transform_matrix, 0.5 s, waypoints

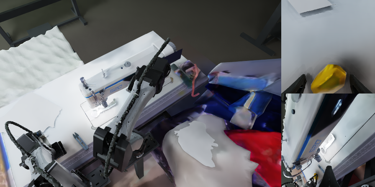R 172 -243 215, 62 13 -77, -63 -50 -60, 0. L 205 183 18, 33 0 -94, 0 -100 0, 75. Camera -210 -33 862, 45 -30 -84, -58 -81 -2
right matrix: 0.462 -0.631 0.623 0.172 -0.858 -0.496 0.133 -0.243 0.225 -0.596 -0.771 0.215; gripper: 0.000
left matrix: 0.944 0.005 0.330 0.205 0.003 -1.000 0.004 0.183 0.330 -0.003 -0.944 0.018; gripper: 0.075

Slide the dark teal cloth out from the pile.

right matrix: 0.617 -0.497 0.609 0.147 -0.553 -0.826 -0.114 -0.407 0.560 -0.266 -0.785 0.174
left matrix: 0.957 -0.096 0.275 0.224 -0.099 -0.995 -0.004 0.197 0.274 -0.023 -0.961 0.066
